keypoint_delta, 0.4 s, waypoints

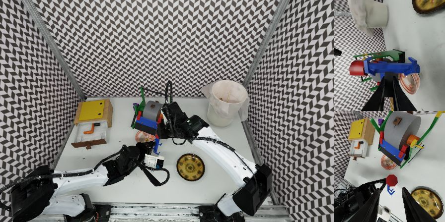R -28 640 400, -44 80 42, 89 32 32, 45. L -85 735 383, 50 37 78, -21 93 -31, 16. Camera 887, -1 78 63, 100 1 0

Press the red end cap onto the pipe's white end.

R542512483489460539474483512 L496481513502489503489520498
